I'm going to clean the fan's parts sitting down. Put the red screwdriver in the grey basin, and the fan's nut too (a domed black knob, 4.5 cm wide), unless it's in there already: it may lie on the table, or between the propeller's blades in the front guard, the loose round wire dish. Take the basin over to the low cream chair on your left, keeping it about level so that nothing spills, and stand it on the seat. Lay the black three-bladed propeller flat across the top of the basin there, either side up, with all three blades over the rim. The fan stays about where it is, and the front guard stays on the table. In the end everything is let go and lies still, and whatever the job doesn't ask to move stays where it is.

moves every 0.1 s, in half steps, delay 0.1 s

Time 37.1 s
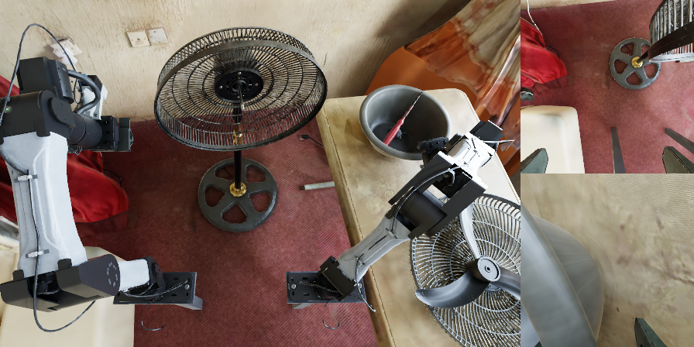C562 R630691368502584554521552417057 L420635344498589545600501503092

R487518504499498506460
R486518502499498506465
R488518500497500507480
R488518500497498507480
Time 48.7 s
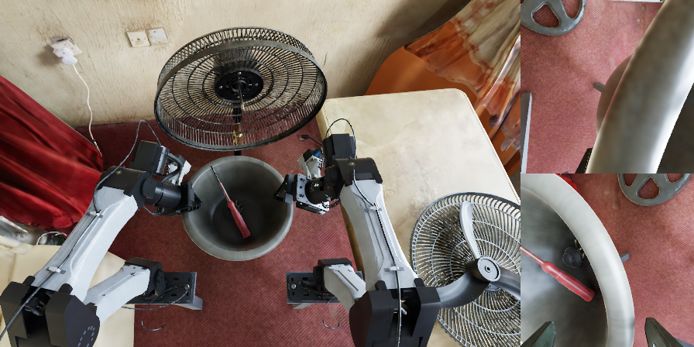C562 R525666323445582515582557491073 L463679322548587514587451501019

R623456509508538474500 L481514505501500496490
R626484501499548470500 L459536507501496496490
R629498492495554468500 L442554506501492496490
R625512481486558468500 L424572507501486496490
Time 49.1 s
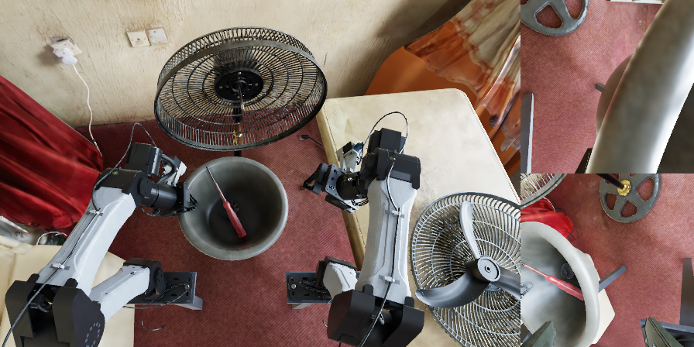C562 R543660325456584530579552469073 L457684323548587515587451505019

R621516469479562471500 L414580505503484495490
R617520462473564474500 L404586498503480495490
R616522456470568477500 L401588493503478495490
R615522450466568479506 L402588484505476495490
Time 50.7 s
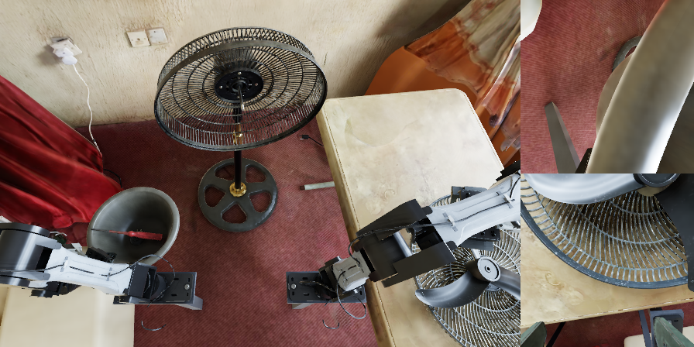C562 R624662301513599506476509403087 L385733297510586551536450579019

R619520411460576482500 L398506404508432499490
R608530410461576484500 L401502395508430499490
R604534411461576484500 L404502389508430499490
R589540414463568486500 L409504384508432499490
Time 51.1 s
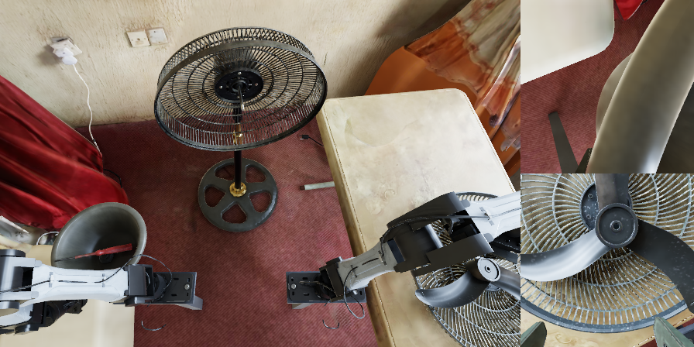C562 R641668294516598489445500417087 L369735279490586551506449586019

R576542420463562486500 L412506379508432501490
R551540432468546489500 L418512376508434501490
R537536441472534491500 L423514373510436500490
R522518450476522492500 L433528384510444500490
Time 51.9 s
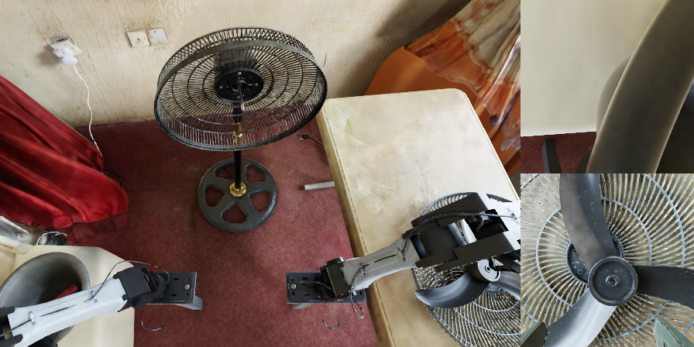C562 R652677288518596477424499435087 L349747244464585539460449576019

R499508462478506502500 L488560478508486501490
R497506462478506502500 L487546486507490503490
R497506462478504502500 L485538486505492503490
R497506462478504502500 L488532488505492503490
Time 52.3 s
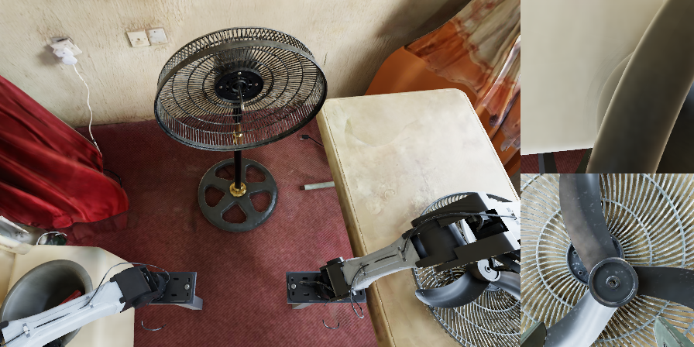C562 R652677287518596477424499435087 L350757242464585539457448574019

R497506462478504502500 L488530488505492503490
R497506462478504502500 L494522487502494502490
R497506462478504502500 L500518486502494498490
R497506462478504502500 L504516485499494496490
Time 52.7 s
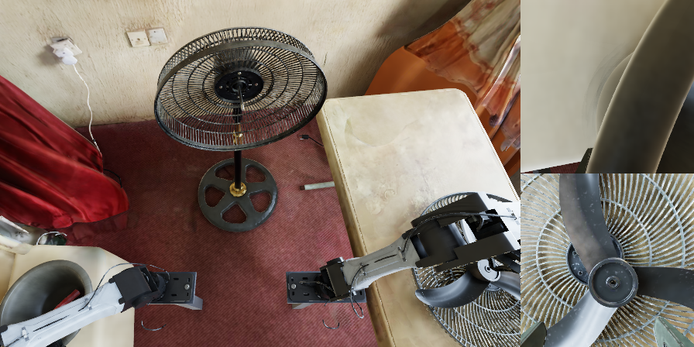C562 R652677287518595476424498435087 L348759243461582541459444572019

R498506466480504501500 L504514485499494496490
R499504472484504501500 L504514485497494494490
R500502478488502502500 L504514485497494494490
R501502484490502502500 L506514485497494494490
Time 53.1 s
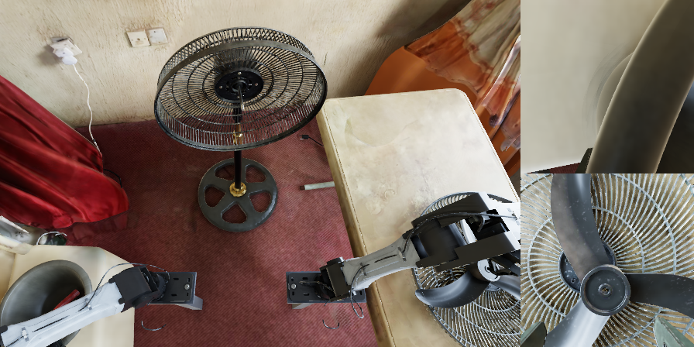C562 R652677285517594472423495436087 L347759243461582541459444572019

R501500484492502501500 L504514485497494494490
R502498486492502499500 L504514485497494494490
R502496487492502499500 L506514485497494494490
R500496488492502499500 L506514485497494494490
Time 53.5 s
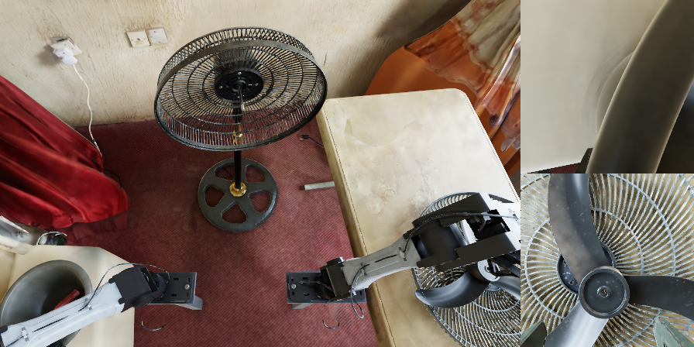C562 R652678284517594471423494436087 L347759243461582541459444572019

R500496488494502499500 L506514485497494494490
R500496488494502499500 L504514485497494494490
R500496488494502499500 L504514485497494494490
R500496488494502499500 L506514485497494494490
R500496488494502499500 L506512487497494494490
R500496488494502499500 L506512487497494494490
R500496488494502499500 L506512487497494494490
R500498490494502499500 L506512487497494494490
R501498492 L506512487497494494490
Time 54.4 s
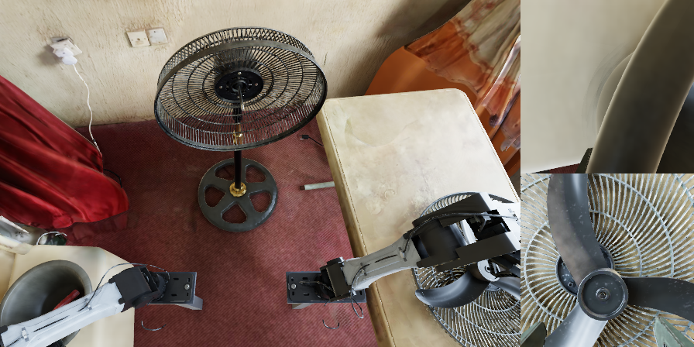C562 R652678283517594469423493437087 L347759243461582542459444572019

R499498496 L506512487497494494490
L506512487497494494490
L504510487495496495490
L504510489495496495490
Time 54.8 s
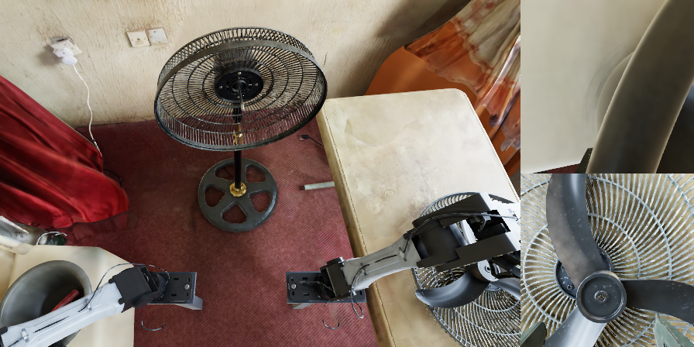C562 R652678283517593468423493437087 L347760243460581542458443571019

L504510489495496495490
L504510489495496495490
L504510489495498495490
L504510487493498495490
L504508487493498495490
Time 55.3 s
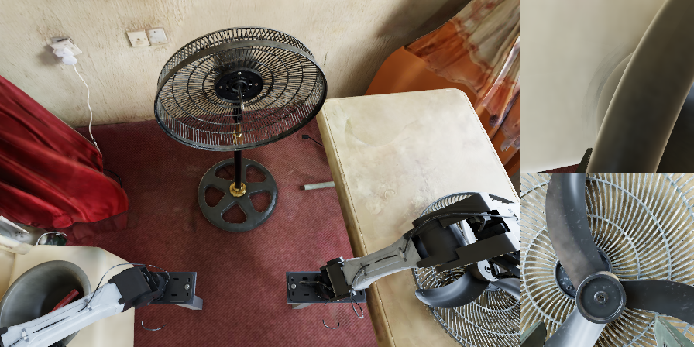C562 R652677283517593468422493437087 L347760243460581542458443570019

L506508489493498495490
L506508489493498495490
L506508489495498495490
R498522498498498502500 L506508489495498495540
R498544498496498503500 L506508489493498495540
R493566497494496503500 L505506491495498497534
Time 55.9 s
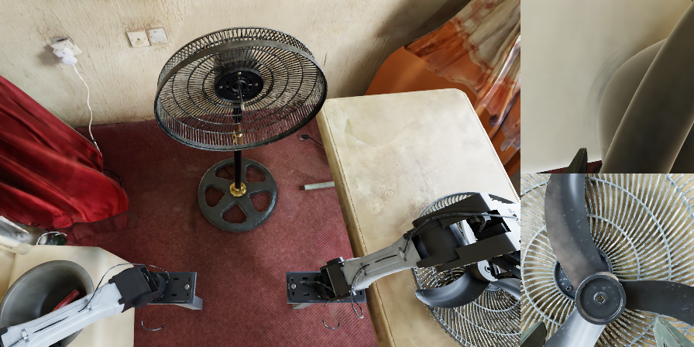C562 R652680283517593467422492437087 L348761241461583540456445571057

R493574497495496505500 L501502496498500500508
R491566497495496505500
R493554497497496505500
R496546499 L495468481495502505500
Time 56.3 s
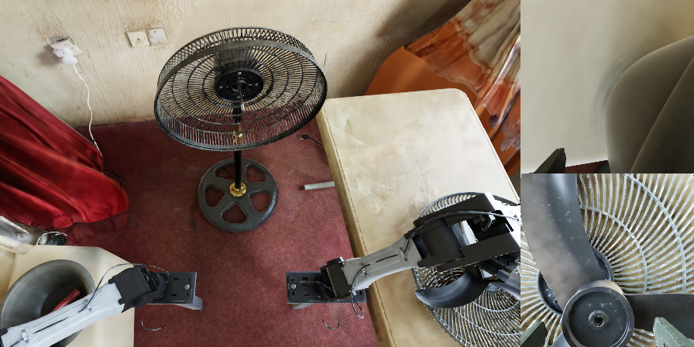C562 R651691282516593466422490438087 L348761241462584540455446571064

R498542500 L489438461492502510500
R496530501 L500406451489502508500
R496518501 L501378447484504511500
R496514501498496502460 L499364462475506506500
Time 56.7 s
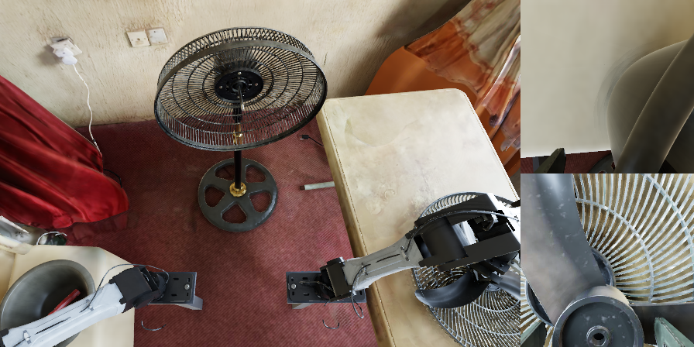C562 R651694282516592465422490438087 L349752235461584537453447570064

R496514501499496504460 L505368481471506499500
R496514503501496504460 L498374502464504492500
R496512503501496504460 L488380514459502489500
R497512505501496504460 L489402532460500482500
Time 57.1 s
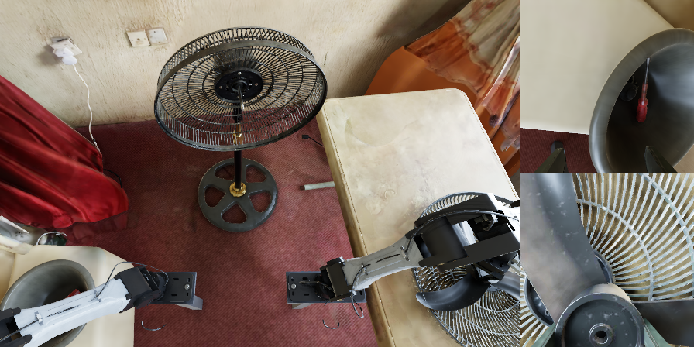C562 R651694281517592465422490438060 L348732232463590524453460579064

R497512505501496504460 L496424535464498480500
R509462507503496493490 L511454531470494479500
R524410510505496483490 L514468524474494480500
R522380510505496483490 L516478511482496487500
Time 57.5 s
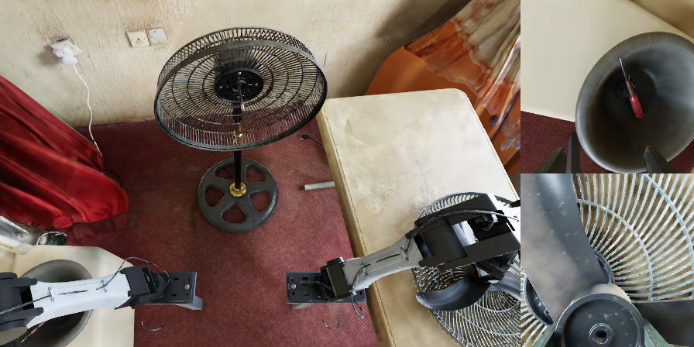C562 R651693281515592464423488438060 L346723238473596509450477583064

R520360509506498479490 L513482504489498494500
R507362507507498481490 L508482501492498499500
R499366506507498481490 L507482505
R499384506507498481490 L507482507
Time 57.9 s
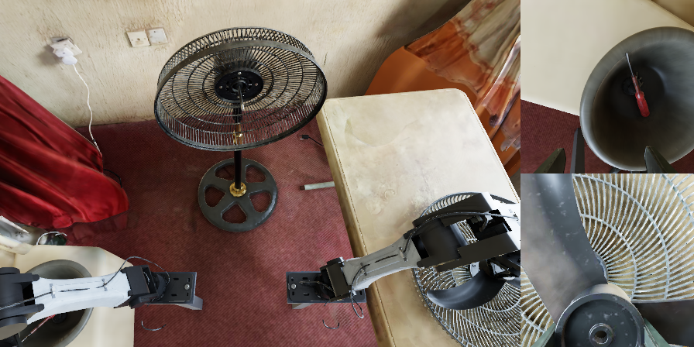C562 R651678281516592464423490438060 L347723238476597506447482583064

R499400506505498481490 L505482507
R493454505503498493490 L506482509
R487500504501498504490 L506482509
R490506504 L506482509
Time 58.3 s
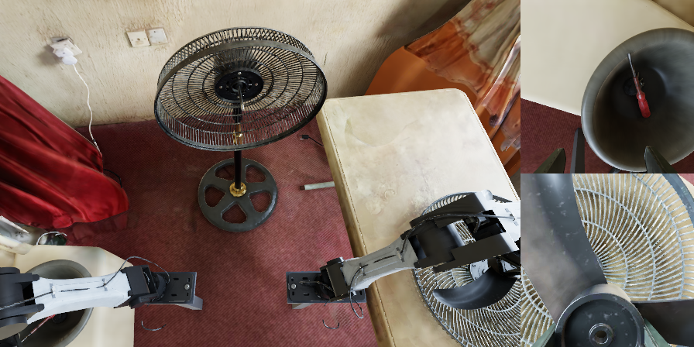C562 R650672281517592465422490438060 L347723237476597505447482583064

R493504505 L506482509
R495498505 L506482509
R497496507 L501484508
R497496507 L503492508
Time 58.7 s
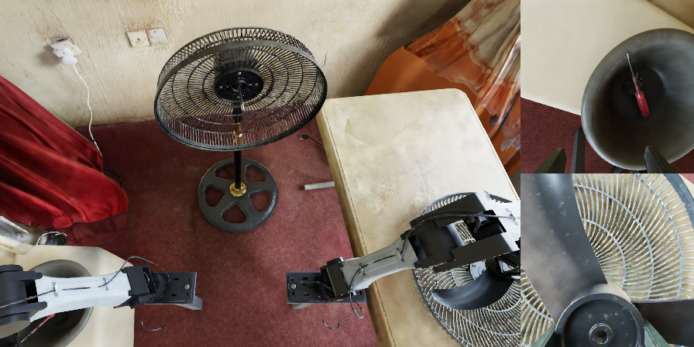C562 R649673281516592464423489438060 L347721238474597504447482583064

R497496507 L505500505
R497496507 L505502503
R497496507 L505500503
R497496507 L503500504
R497496507 L503500504
R497496507 L505500503
R497496507 L503502504
R497496507 L503500504
R497496507 L503500504
R499494504 L503500504
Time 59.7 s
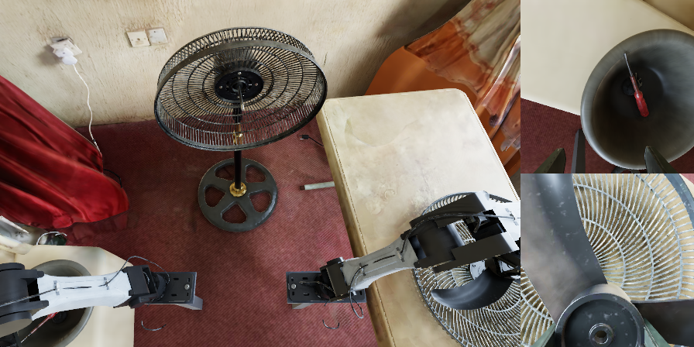C562 R649673281515592464423489437060 L347721238474597504448483583064

R498494502 L503500504
R500494502 L503500504
R500494502 L503500504
R500494500
R500494502
R498494500
R498494500
R485492509502492498490 L507496507500504498500
R472490517502484498490 L513492516499506496500
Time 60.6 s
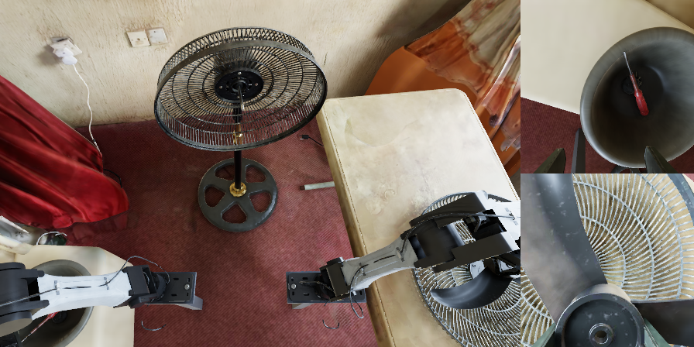C562 R648674281514592464423487437060 L348721239476597504448483584064

R452482531501470496490 L521486527497508492500
R440468539503460491490 L524482534497510492500
R417462549503446491490 L532478543494514491500
R404466555503436493490 L539474548494514489500
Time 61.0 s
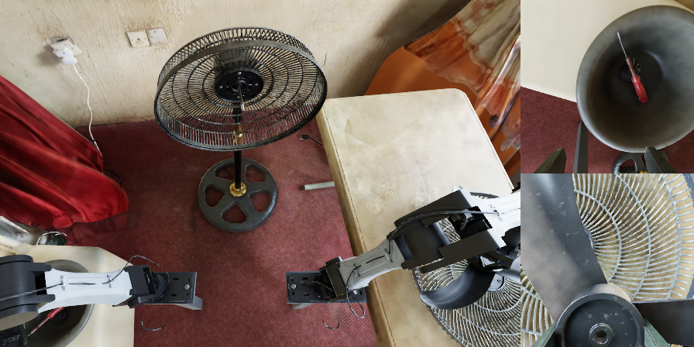C562 R637674287520592468436487425060 L353717245481598505451486586064

R395472561503428495490 L544470555492518487500
R393478561503426495490 L547468559490518488500
R394484559503424495490 L549468561490518488506
R396488558504424497490 L551470560489516486506
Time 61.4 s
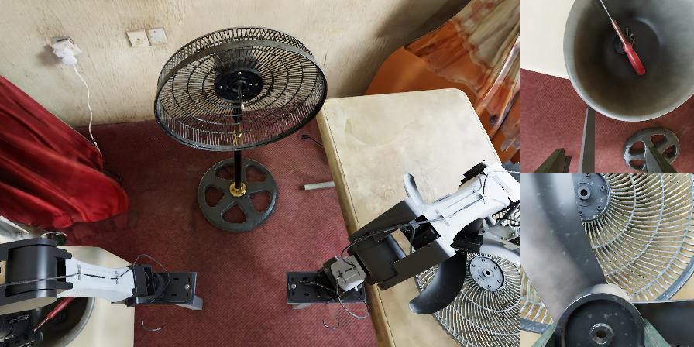C562 R618671297531593479469489406060 L361711257489599503462493592067

R398494556504424497490 L551470560490514488506
R398496556504426497490 L553470560488512488500
R399500552504426497490 L553470558488512490505
R401502550504428497490 L553472558488512490500
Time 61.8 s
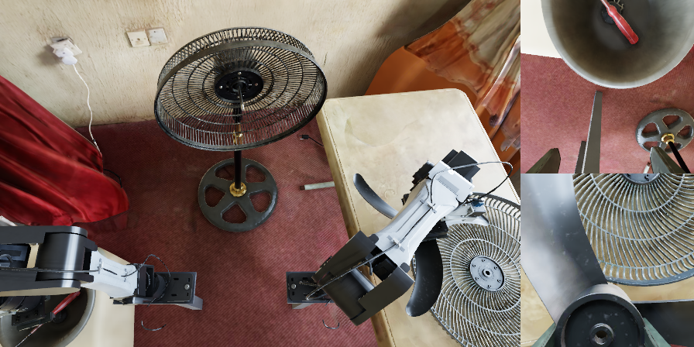C562 R600671306538592495509491401060 L371705269497600499474500597074

R400506546504428499490 L554472556488510490500
R400508544502428500490 L555472558488510490500
R401510539502428502490 L554474556488510492506
R401510539502430502490 L556474555489508494506
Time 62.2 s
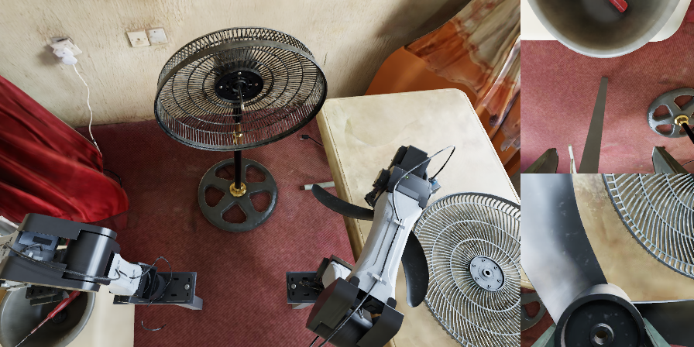C562 R582673314537592512548492413060 L381699281503600494487507599079

R401512535502430502490 L558474555489508496505
R398512534502430502490 L558474555489508496500
R399512528502432502490 L560474553489508498505
R399512526504432501490 L560474553489508498500
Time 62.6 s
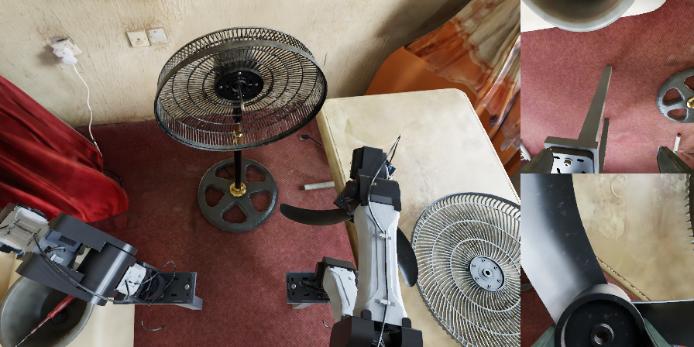C562 R565675320529592525579492439060 L394694291506599488500512599085

R396510522504432501490 L558472555492508501500
R396510520505432503490 L557472557492508503500
R395510516505432503490 L555468560495508505500
R394512510503432504490 L554466564497508507500
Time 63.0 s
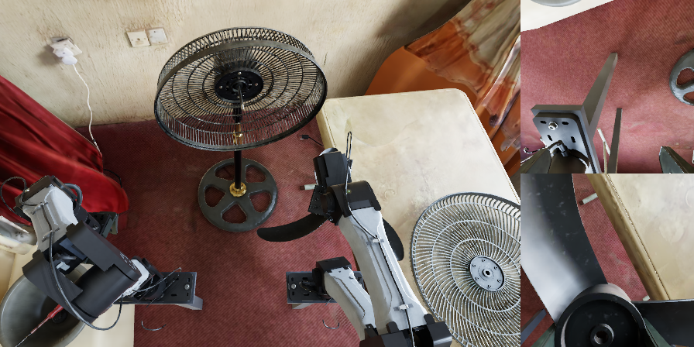C562 R547678323517592535596493474060 L407690298507598480515519597087

R391516505503430504490 L554466568501508508500
R391520503501430504490 L561468569503508508500
R392528496498430502490 L566472568503508508500
R391532492498430502490 L573474569501508506500
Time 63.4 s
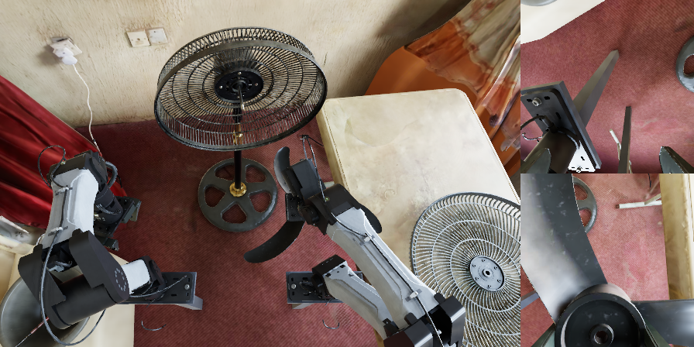C562 R529681324500591540599494512060 L418686307499598478529521593087

R390538488498428502490 L576480566499508504500
R390542484498426502490 L580482563497508505500
R389548481496426501490 L582486561497506505500
R391552478496426501490 L581492559497506505500
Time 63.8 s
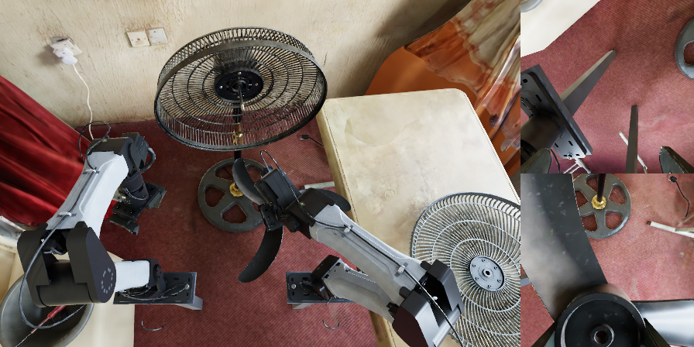C562 R511688323484591538588495548060 L432683316493597476541524588087

R399554479496430501490 L576500554498506502500
R409554477496434501490 L571506549496506503500
R425546478496442501490 L562514542498502502500
R436540481496450501490 L554520541498502502500
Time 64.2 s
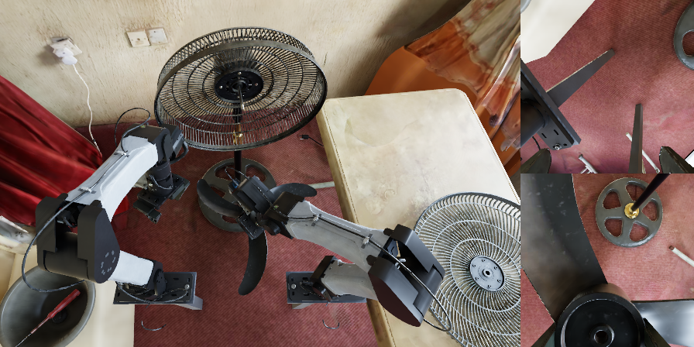C562 R496697321473591530568496573060 L443684321488596475549528583087

R451530484496462503490 L541526536
R459522487496468503490 L532528533500498500500
R474510490498478502490 L522528525
R481504493499486504490 L518528519
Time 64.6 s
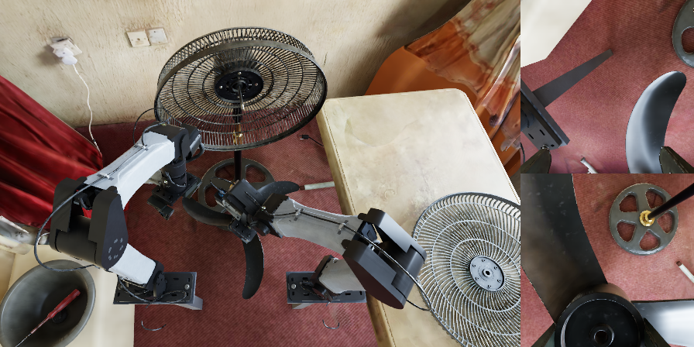C562 R490702319470592525556496583060 L447688325486596475550528582087

R483498497499490506490 L511522514
R485498496499492504490 L507518507
R489498496499494504490 L507514503496496501500
R489498496499494504490 L507514503496496501500
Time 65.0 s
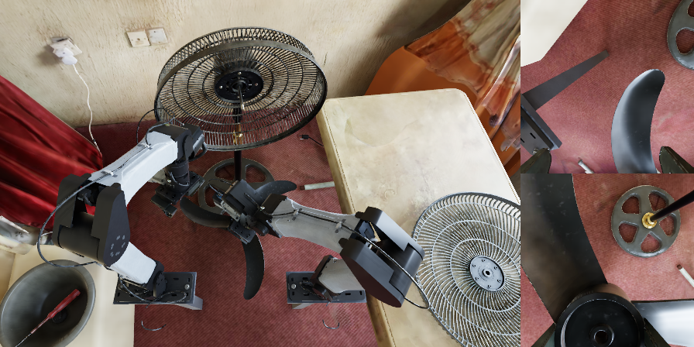C562 R490702319469592525555496584060 L448689326486596477550527582087

R489498496499494504490 L505514503496496501500
R489498496499494504490 L505514503494496501500
R489498496499494504490 L504514501494496501500
R489498496499494504490 L504514501494496501500
R491500497 L504514501494496501500
